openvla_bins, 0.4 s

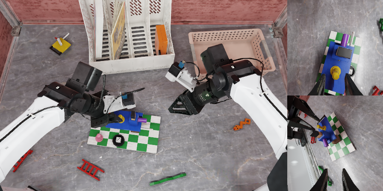R 94 35 733, -68 37 63, 49 -40 77, 25. L -81 61 762, 55 27 79, 12 91 -40, 34. Camera 847, -1 -42 -91

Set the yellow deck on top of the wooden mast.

128 128 128 128 128 128 69 74 76 121 143 132 90 131
